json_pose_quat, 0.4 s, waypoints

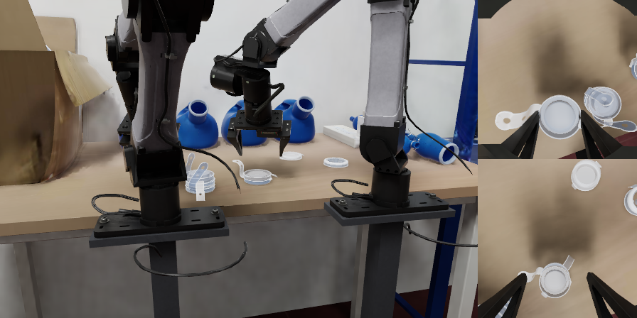R 248 -23 68, 40 -15 -90, -33 -94 1, 90. L 216 210 76, 43 -16 -89, -33 -94 1, 61. Camera -577 173 276, 95 -17 -26, -17 -98 0
{"right": {"position": [0.248, -0.023, 0.068], "rotation": [0.043, 0.962, -0.164, 0.214], "gripper": 0.090}, "left": {"position": [0.216, 0.210, 0.076], "rotation": [0.046, 0.958, -0.161, 0.232], "gripper": 0.061}}

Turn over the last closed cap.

{"right": {"position": [0.371, -0.121, 0.062], "rotation": [0.037, 0.966, -0.145, 0.212]}, "left": {"position": [0.201, 0.047, 0.084], "rotation": [0.027, 0.969, -0.124, 0.212], "gripper": 0.050}}
